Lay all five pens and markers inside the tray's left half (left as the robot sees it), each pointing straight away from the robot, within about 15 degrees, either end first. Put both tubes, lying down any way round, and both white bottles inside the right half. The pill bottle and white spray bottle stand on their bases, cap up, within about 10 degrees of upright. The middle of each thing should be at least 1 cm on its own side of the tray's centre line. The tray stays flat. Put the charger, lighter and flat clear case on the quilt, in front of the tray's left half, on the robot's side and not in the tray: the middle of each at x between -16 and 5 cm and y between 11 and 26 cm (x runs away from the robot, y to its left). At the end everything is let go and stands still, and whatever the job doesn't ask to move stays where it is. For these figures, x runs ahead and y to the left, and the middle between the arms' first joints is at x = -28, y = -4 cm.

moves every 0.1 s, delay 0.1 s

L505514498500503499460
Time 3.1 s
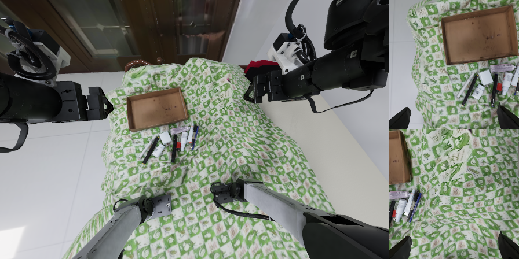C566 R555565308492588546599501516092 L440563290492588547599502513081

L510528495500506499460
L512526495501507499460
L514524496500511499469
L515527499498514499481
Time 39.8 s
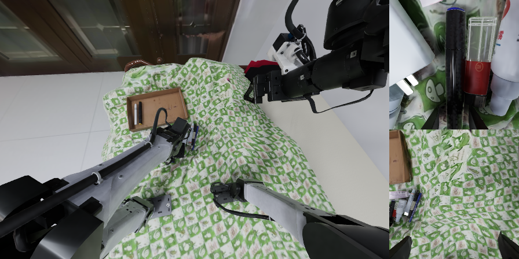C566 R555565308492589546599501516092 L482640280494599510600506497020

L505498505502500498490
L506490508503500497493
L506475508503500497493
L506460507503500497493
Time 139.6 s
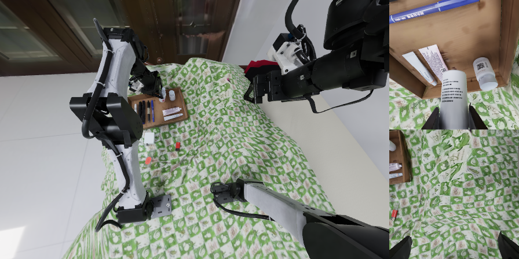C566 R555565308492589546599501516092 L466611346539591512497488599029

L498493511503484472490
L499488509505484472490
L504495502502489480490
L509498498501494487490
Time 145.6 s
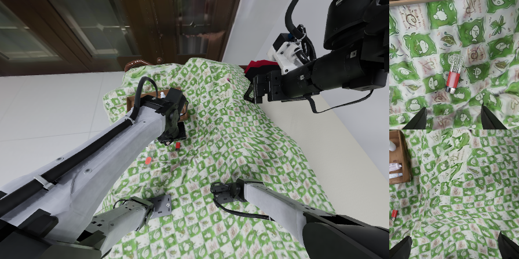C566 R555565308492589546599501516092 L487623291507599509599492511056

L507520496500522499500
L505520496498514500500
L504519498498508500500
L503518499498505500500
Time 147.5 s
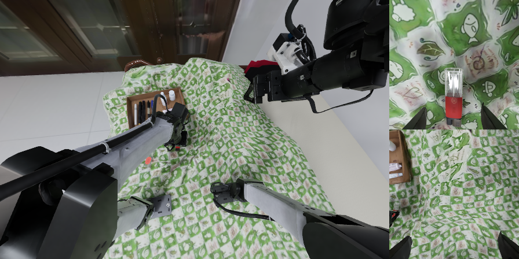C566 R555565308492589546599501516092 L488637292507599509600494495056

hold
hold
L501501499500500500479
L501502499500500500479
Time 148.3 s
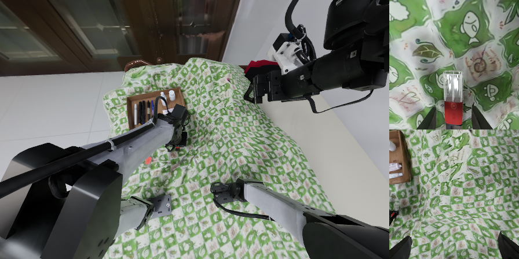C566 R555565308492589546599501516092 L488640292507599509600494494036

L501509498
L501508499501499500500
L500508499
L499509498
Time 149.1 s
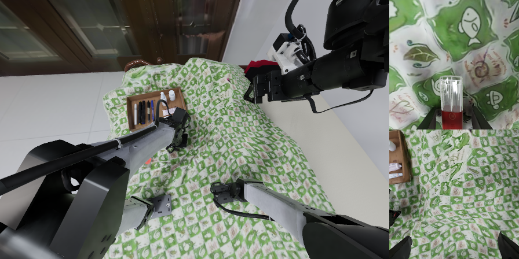C566 R555565308492589546599501516092 L489642292507599512600494493036

L498508496
L498508496
L498508496
L498508496
L500504498499499501479
L501500501500500500479
L506494506502500498490
L508487511504500497494
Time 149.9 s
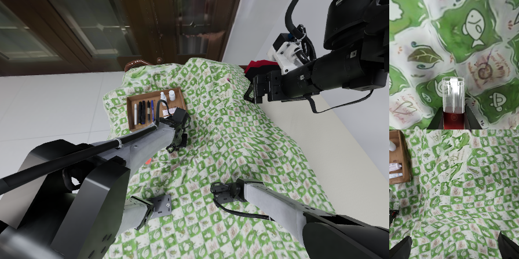C566 R555565308492589546599501516092 L488642292506599512600495493021

L506472511504500497494
L504457511504500497494
L492457507505499496504
L479464505506498496500
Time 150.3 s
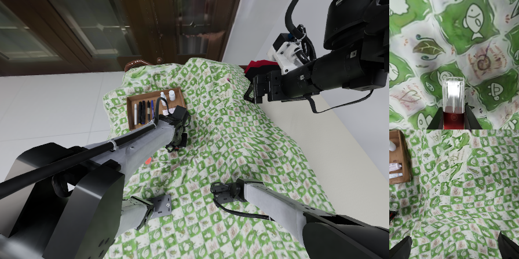C566 R555565308492589546599501516092 L487636292505599511600496492021

L471474499503498497500
L466482494
L464485490500500498500
L463486490
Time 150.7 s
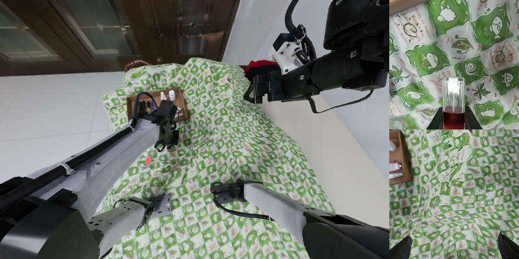C566 R555565308492589546599501516092 L476631290504599511600496497021

L463485492502500498500
L462486492
L463487492502501499500
L462487494
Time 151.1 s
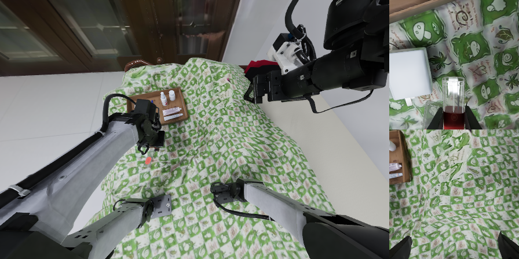C566 R555565308492589546599501516092 L462628288503599511600497500021

L462487495502502499500
L463486497503502499500
L464489497504502499500
L464493497504502499500
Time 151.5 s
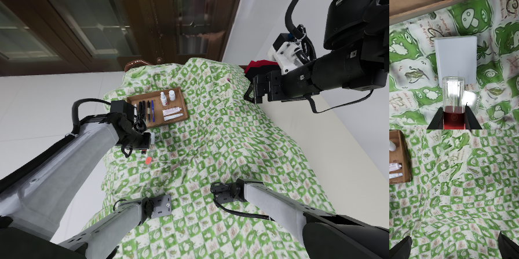C566 R555565308492589546599501516092 L448628285503600509600497502021

L467496497503502499500
L480505500503502500500
L492512503502503500500
L500516501
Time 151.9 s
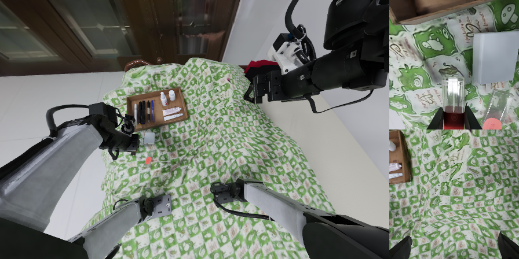C566 R555565308492589546599501516092 L440630284501599512600499500021

L501516498499500500500
L501512499
L500509500
L500506500
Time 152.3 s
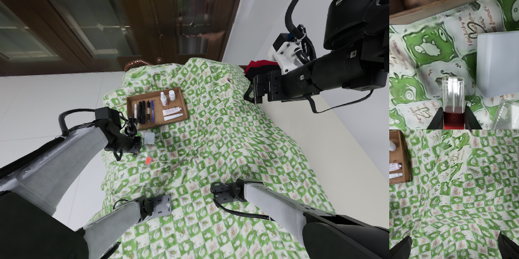C566 R555565308492589546599501516092 L440635284501599511600499500021

L500506500
L500507499
L500509498
L501511497
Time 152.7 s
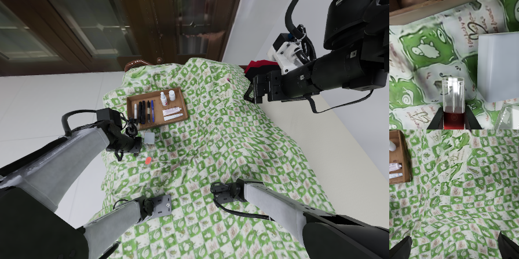C566 R555565308492589546599501516092 L440636284501599512600499499021

L501510496
L501510495
L500509495497499500500
L500509494497499500500
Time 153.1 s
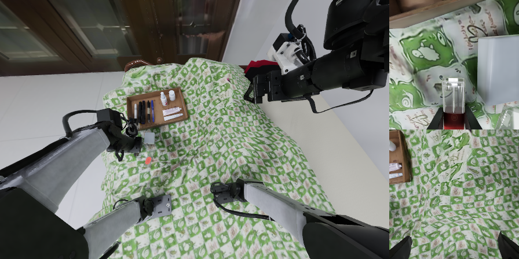C566 R555565308492589546599501516092 L440636285501599513600499499021

L500509495497499500500
L500509495497499500500
L501509495497499500500
L501509495497499500500
L499502498500499499514
L498495502503498499510
L500480502509501499505
L500466503515504501500
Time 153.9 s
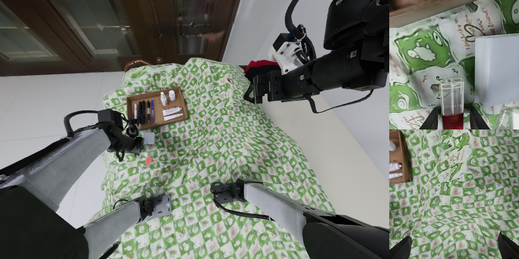C566 R555565308492589546599501516092 L441636284502599514600498499031

L500451503522506501500
L502446503524507499500
L503446501524508497500
L505448501524509495500
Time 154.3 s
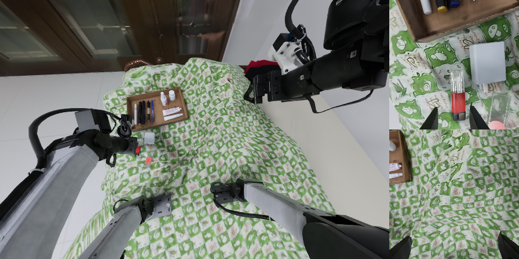C566 R555565308492589546599501516092 L439620285499593536600503494031

L507447503524510494500
L508444505526511494500
L508434507522510496500
L507423508518508497500
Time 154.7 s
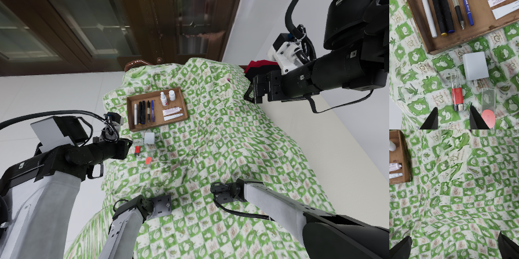C566 R555565308492589546599501516092 L440607283507585553599499488031

L505439510514506499500
L502461508511504499500
L503480503506502498500
L502484502505501499500
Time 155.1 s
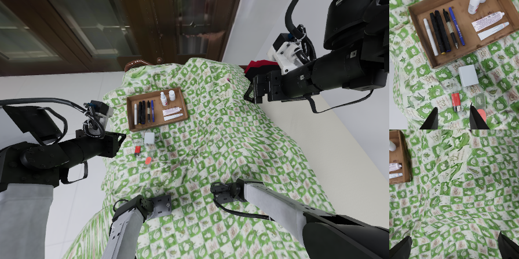C566 R555565308492589546599501516092 L441596285510580559599500484031

L501483504506501499500
L501484503505501499500
L501484503505501499500
L501484503505501499500
L501484503505501499500
L501484503505500499500
L501484503505500499500
L501484503505500499500
L501484503505500499500
L501484503505500499500
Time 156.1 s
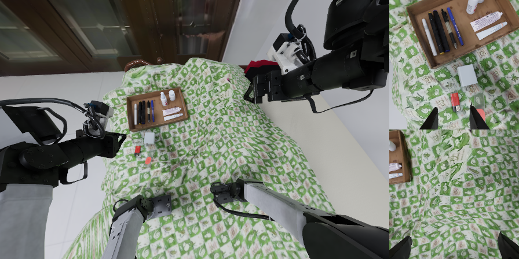C566 R555565308492589546599501516092 L441595286510580559599500483031

L501487502504500499500
L501491501503500500500
L501495500
L500497500
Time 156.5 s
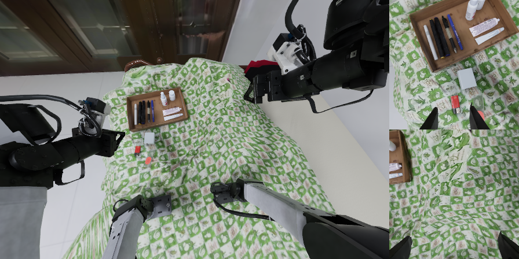C566 R555565308492589546599501516092 L441593286511578561599500483031

L500497500
L500497500
L500497500
L500497500
L500497500
L500497500
L500498500
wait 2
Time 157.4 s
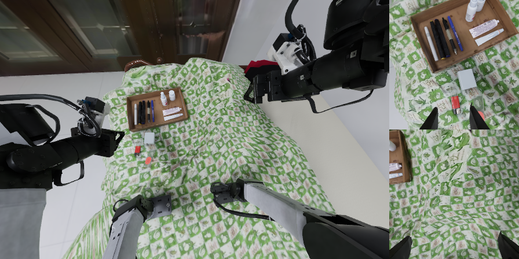C566 R555565308492589546599501516092 L441592286510578562599500483031

hold
hold
hold
hold
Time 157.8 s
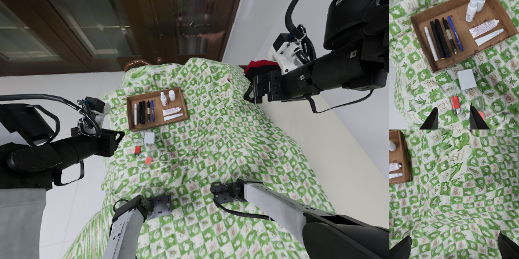C566 R555565308492589546599501516092 L441592286510578562599500483031

hold
hold
hold
hold
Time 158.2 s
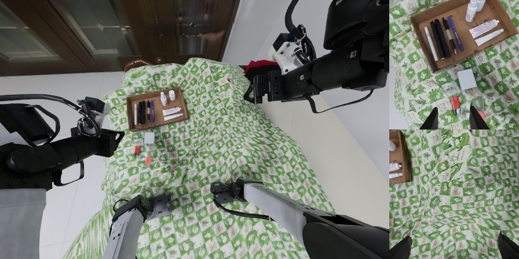C566 R555565308492589546599501516092 L441592286510578562599500483031

hold
hold
hold
hold
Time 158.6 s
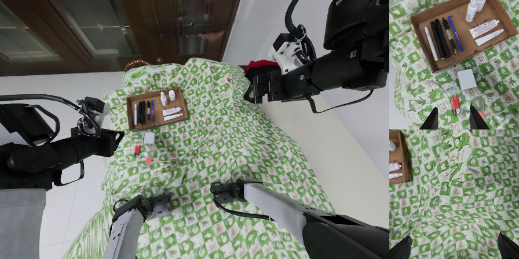C566 R555565308492589546599501516092 L441592286510578562599500483031

done
